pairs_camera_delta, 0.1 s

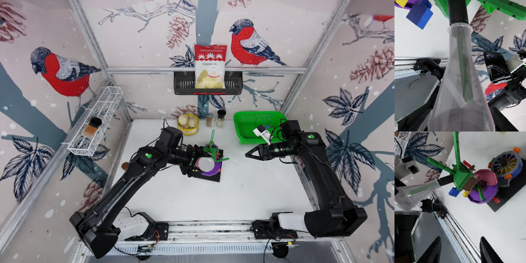R 232 102 699, -82 25 51, 55 8 83, 46. L 32 128 641, 86 27 43, 39 -89 -23, 66. Camera 901, 1 -65 -76

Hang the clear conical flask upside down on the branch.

R: position x=+0 y=+0 z=+0 rotation rx=+0.0 ry=-0.1 rz=+0.0 grip=-1 | L: position x=+1 y=-6 z=+1 rotation rx=-3.1 ry=-0.4 rz=+0.3 grip=-42
